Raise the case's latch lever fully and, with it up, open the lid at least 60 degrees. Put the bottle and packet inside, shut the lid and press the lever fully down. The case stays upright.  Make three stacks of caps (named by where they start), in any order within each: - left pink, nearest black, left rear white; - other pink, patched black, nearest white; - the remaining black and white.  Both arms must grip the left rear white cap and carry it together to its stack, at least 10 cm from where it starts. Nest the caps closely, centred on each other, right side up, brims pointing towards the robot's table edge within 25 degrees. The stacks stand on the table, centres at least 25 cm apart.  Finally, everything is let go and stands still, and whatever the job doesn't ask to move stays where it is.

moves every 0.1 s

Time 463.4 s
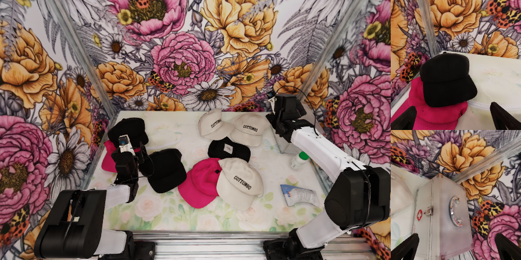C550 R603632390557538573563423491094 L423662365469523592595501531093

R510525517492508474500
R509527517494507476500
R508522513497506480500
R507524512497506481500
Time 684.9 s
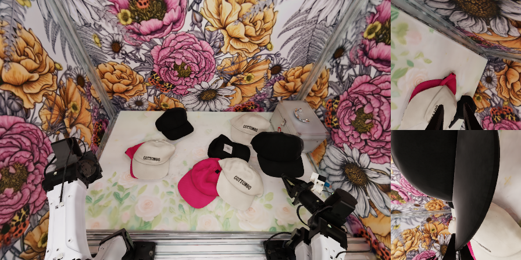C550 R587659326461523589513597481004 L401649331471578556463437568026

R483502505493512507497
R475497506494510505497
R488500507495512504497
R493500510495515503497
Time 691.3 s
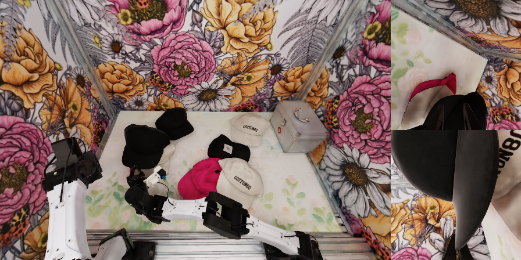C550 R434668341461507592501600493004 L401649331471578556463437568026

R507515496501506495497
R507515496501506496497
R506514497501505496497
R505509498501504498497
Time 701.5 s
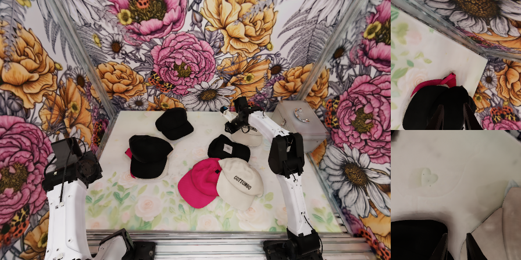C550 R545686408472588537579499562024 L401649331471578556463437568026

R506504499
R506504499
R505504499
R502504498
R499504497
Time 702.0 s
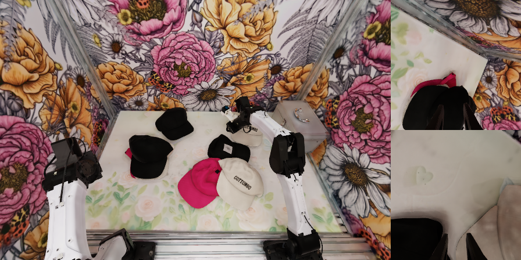C550 R547686408472588538579499561024 L401649331471578556463437568026

R497504497
R498503498
R498501499
hold
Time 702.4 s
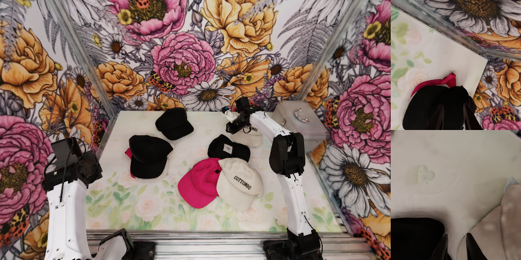C550 R546687408471589536579500562024 L401649331471578556463437568026

hold
hold
R501509500500500499495
R502517500500500499495
R503524501500500499495
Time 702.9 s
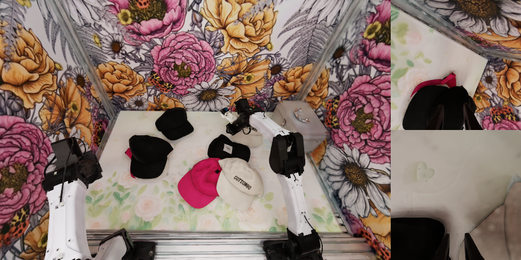C550 R546690407471589535579501562019 L401649331471578556463437568026

R504526503501500499495
R506522505502500500495
R509517505503501500495
R514508503503501500495
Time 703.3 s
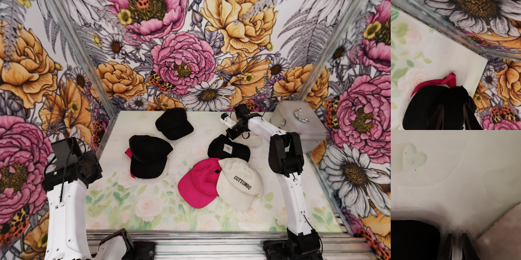C550 R547698407471589535578501562012 L401649331471578556463437568026

R517502500503501500495
R521502491500501499495
R524502485499501498495
R526502482498502496500
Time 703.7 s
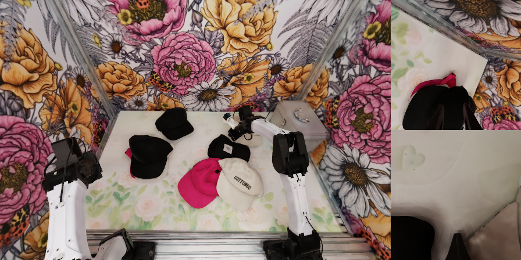C550 R550697406467586538577501564000 L401649331471578556463437568026

R529502481497502495500
R529502481497502495500
R529502481496502495500
R525502484496503495500
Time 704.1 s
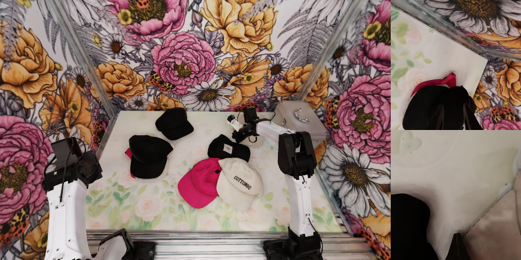C550 R555697403467586539577501564000 L401649331471578556463437568026

R524502485496503495500
R523502485496503495500
R524502484496503495500
R522502486496503495500
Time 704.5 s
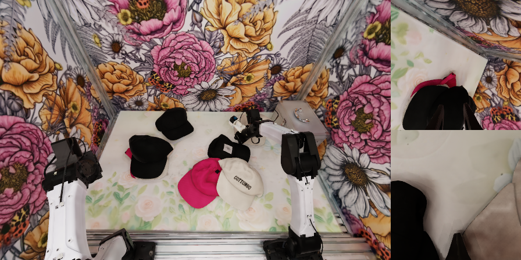C550 R558697401467586539577501564000 L401649331471578556463437568026

R521502487496503495500
R520502487495502495500
R522503486495503495500
R523502485495503495500
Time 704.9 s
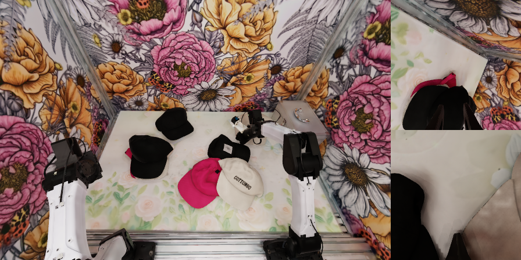C550 R559697400467586539577501564000 L401649331471578556463437568026

R522502485495503495500
R519502487496503495500
R516502488496503495500
R515502489496503495500
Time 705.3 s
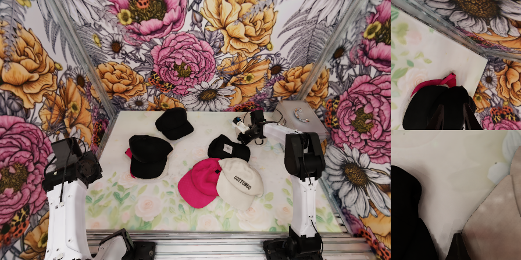C550 R561697399467586539577501564000 L401649331471578556463437568026

R514502489495503495500
R514502489495503495500
R513502491496503496500
R509502493497502497500
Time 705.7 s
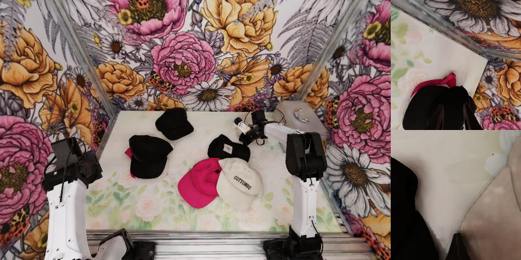C550 R564698398470587538578500563000 L401649331471578556463437568026

R505502495498501498500
R502502497
R500501498
hold
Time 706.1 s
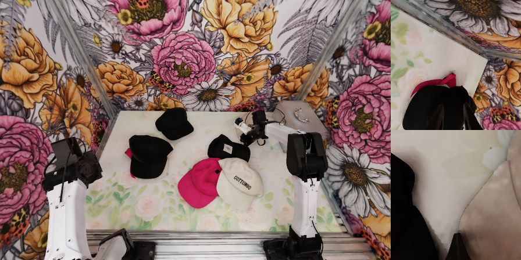C550 R565698397471588537579499562000 L401649331471578556463437568026

hold
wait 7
R496491499499500500540
R492482499499500500540
R491462496500500501540
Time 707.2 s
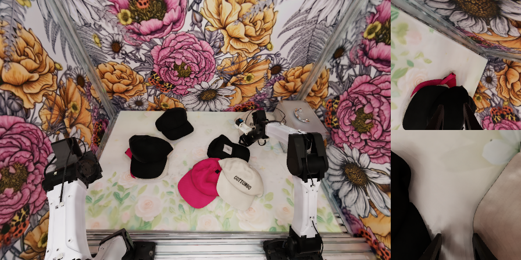C550 R566698396473590535579499561039 L401649331471578556463437568026

R490443497502500502528
R480424501504503507519
R479428512509503508506
R470423516510506511500
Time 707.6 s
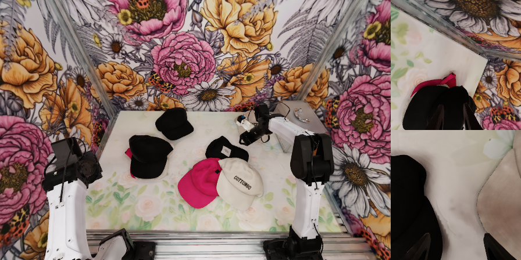C550 R566686390475592529581504559066 L401649331471578556463437568026

R460427514507510516500
R463440515507509515500
R457434515507511519500
R453429514506514521500
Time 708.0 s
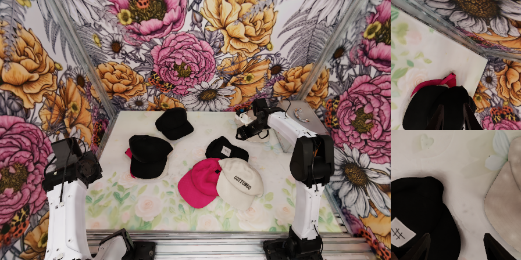C550 R559677390471591529586512549066 L401649331471578556463437568026

R460435516508511519500
R455429515508512520500
R453426512507514522500
R460434513508511519500
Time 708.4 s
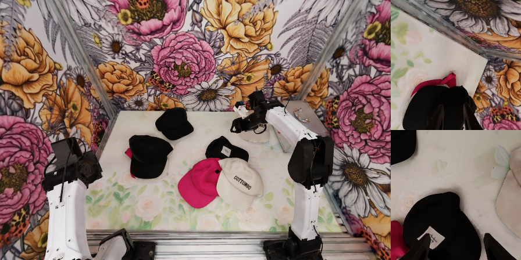C550 R552667391466588532590521538066 L401649331471578556463437568026

R455430512508512521500
R453427511507514523500
R460434512508511520500
R456431511508512522500
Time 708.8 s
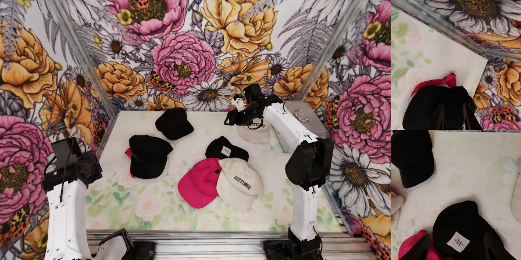C550 R542655392460584537591533524066 L401649331471578556463437568026

R454438509506514523500
R448436510506516526500
R456444510508512522500
R455450512509513523500
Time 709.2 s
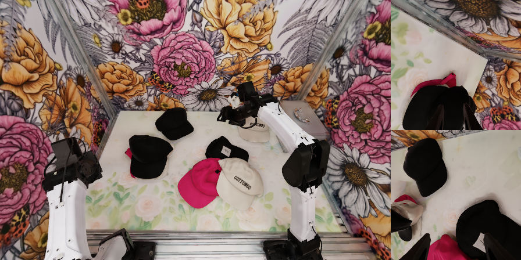C550 R532651391455581539589545508066 L401649331471578556463437568026

R455453514510515524500
R450464514510517526500
R446472514510518527500
R456469517512514524500
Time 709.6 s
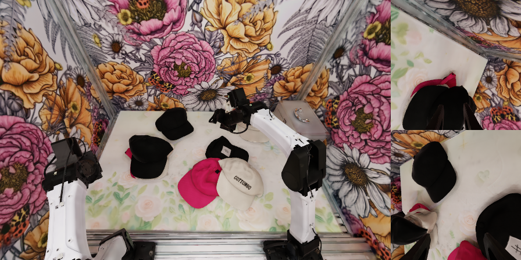C550 R522656390452577542582556491066 L401649331471578556463437568026

R460470521514513523500
R462471523515513523500
R461478521514514523500
R455482518514513523500
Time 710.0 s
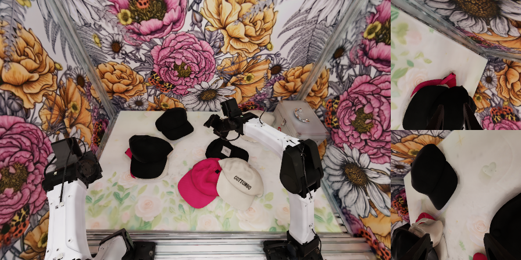C550 R516664390451573548574564479066 L401649331471578556463437568026

R454482519514513524500
R454486521514513524500
R464480522513510521500
R464488522512510520500
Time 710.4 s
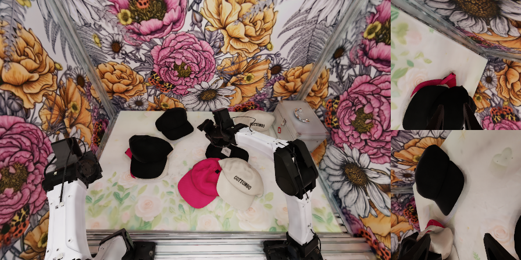C550 R508670391449566555563572472066 L401649331471578556463437568026

R463495520511511520500
R458503517510512522500
R462496514509508519500
R463494514509509519500
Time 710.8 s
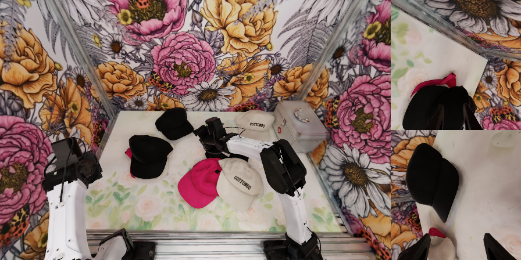C550 R502680391450563560554577465066 L401649331471578556463437568026

R464489517510510520500
R463491517511510520500
R464495513509508519500
R470487512509506516500
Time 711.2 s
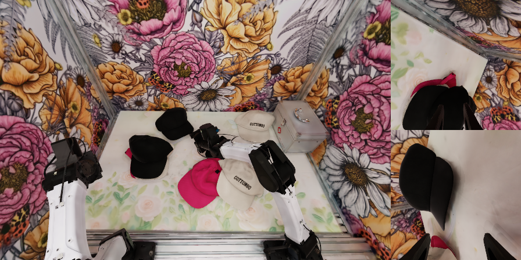C550 R497687393451559564545580461066 L401649331471578556463437568026

R474480513510505516500
R474477513511505516500
R473479512510504515500
R473483509509503514500
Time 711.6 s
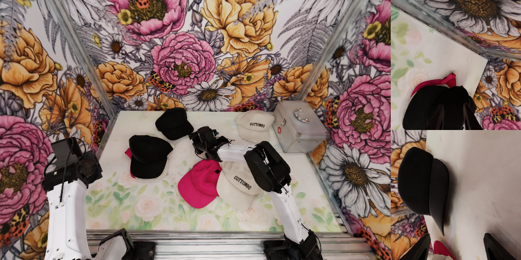C550 R495690394452556568538583459066 L401649331471578556463437568026

R473481509509502513500
R474479510509502513500
R475482509508502512500
R475484508508501512500
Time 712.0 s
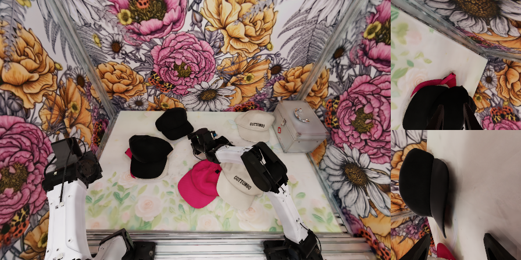C550 R493691394452552570533585459066 L401649331471578556463437568026

R476485507507501511500
R478485506507500510500
R479485505506499508500
R480485504506498507500
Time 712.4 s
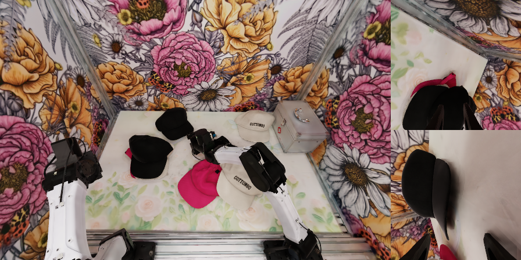C550 R492691395452550572530586459066 L401649331471578556463437568026

R481486504506498507500
R481486504506498507500
R483486503505498507500
R488486502504499506500
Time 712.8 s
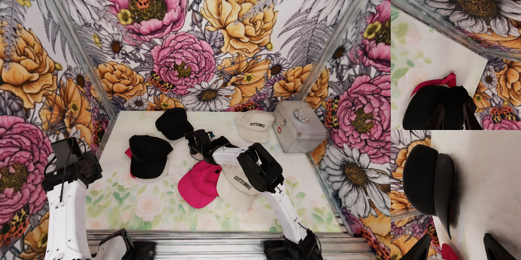C550 R489691395450548572528588461066 L401649331471578556463437568026

R493487503504499504500
R495487504503499504500
R497489504503499503500
R498492503
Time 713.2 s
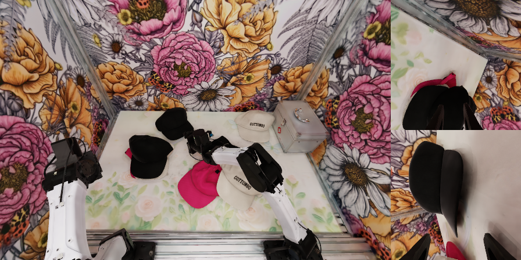C550 R487688396448544573525590463066 L401649331471578556463437568026

R500496501
R501498501
R502499501
R502499501
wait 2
R497502506500501500500
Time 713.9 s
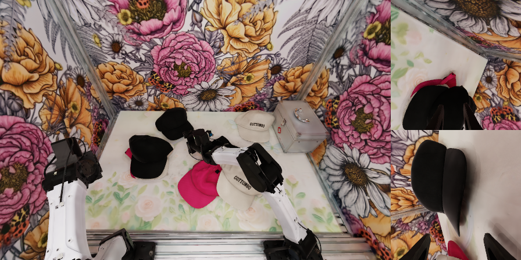C550 R487687396447543573525590464066 L401649331471578556463437568026

R494504513500502501500
R492506516
R494511514
R499514508497501498500
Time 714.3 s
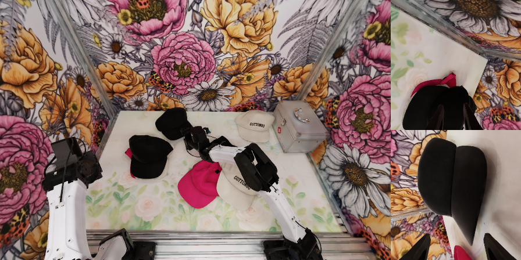C550 R483686400446540574522592467066 L401649331471578556463437568026

R500513507497501498500
R500512507497501498500
R499510508497501498500
R501511506497501498500
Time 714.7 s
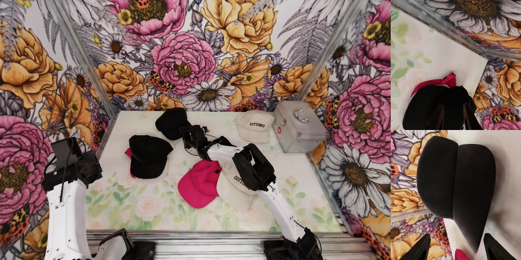C550 R481686403446540574522592467066 L401649331471578556463437568026

R502511505497501498500
R501512506497501498500
R500512508497501498500
R501512507497501498500
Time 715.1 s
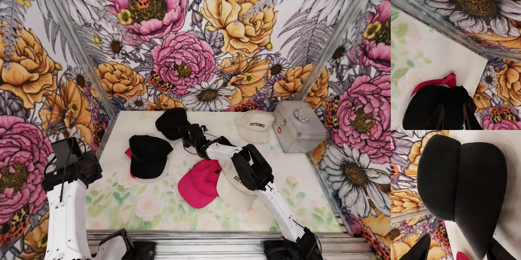C550 R479686405446539575522592467066 L401649331471578556463437568026

R503512504496501498500
R505512502496501497500
R505512501497501498500
R506511502497501498500
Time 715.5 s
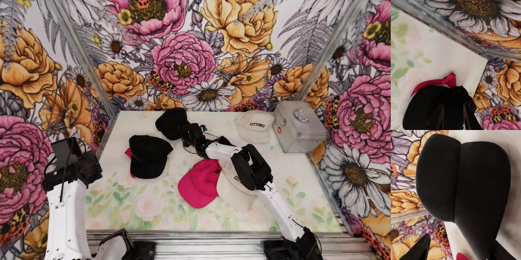C550 R479686405446540574522592466066 L401649331471578556463437568026

R506511502497501498500
R505510501498501498500
R503506501
R501502500
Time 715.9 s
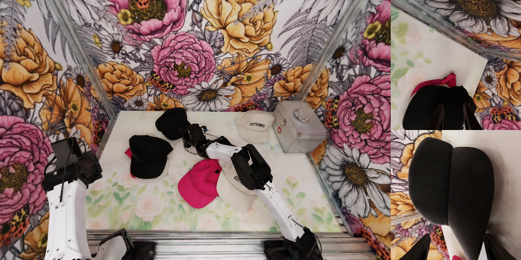C550 R480689405448543574524590464066 L401649331471578556463437568026

hold
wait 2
R500499500500501500491
R500499500500501500491
R500499500500501500482
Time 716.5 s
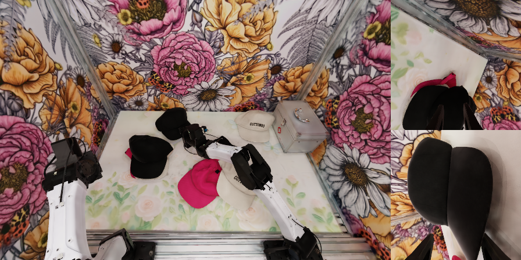C550 R481689405448543574524590464055 L401649331471578556463437568026

R500499500500500500482
R500499500500500500482
R500499500500500500482
R499499500500500500482
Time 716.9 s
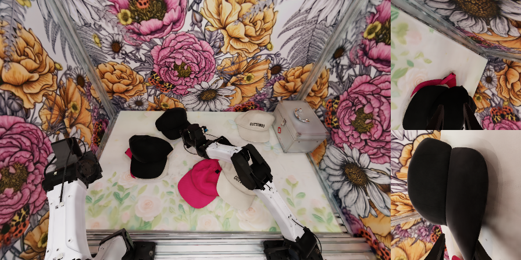C550 R481689405448543574524590464027 L401649331471578556463437568026

R499498500500500500482
R499498501501500501484
R499498501501500501488
R499498500501500501490
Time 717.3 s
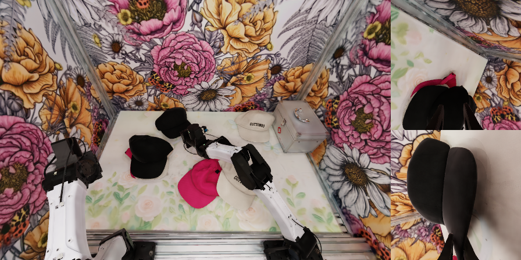C550 R481689405448543574524590464011 L401649331471578556463437568026

R499499500501500501495
R499499500500500501495
R500499500500500500495
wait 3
R500489500504500503490
R500479500507500505490
R500468500510500507490
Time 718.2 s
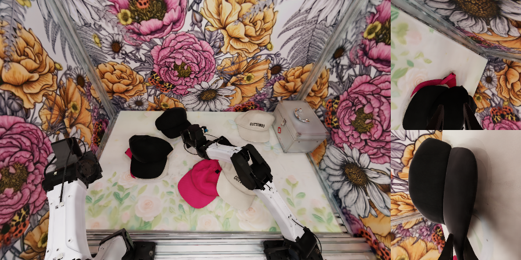C550 R481689405447541574522591466011 L401649331471578556463437568026

R500456501513500509490
R499446501514500510490
R499436502516500511490
R498438503514500510491
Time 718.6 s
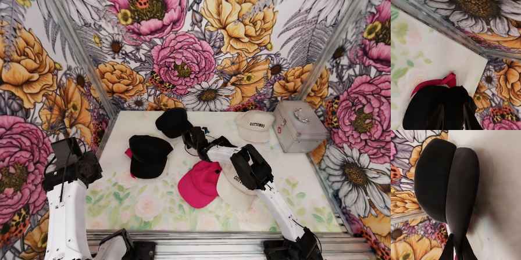C550 R481687405446534577518594471009 L401649331471578556463437568026

R498443504512500508491
R498453503510500506492
R499460501508500504495
R499463501507500504495
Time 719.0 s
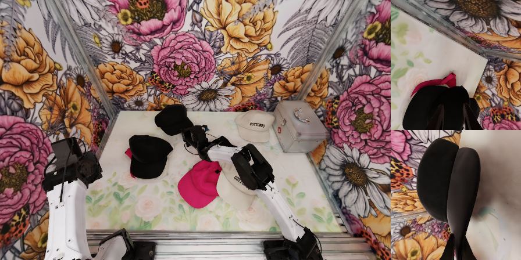C550 R481683405445529578515596475008 L401649331471578556463437568026

R499464501506500503493
R499466501506500503493
R499474501505500502493
R500488500503500501493
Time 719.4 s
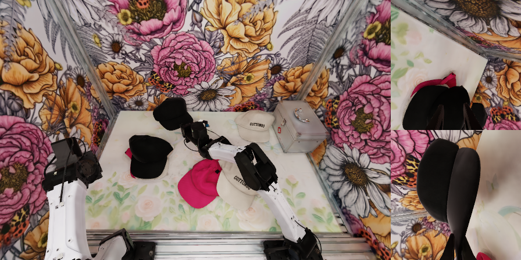C550 R481672406444522580511598481008 L401649331471578556463437568026

R501504499
R501512499
R500511499
R500508500
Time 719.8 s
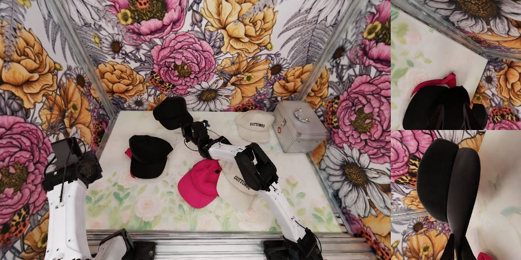C550 R481672406444522580511598481008 L401649331471578556463437568026

R500508500
R500508500
R500508500
R500507500
R500507500
R500507500
R499505500
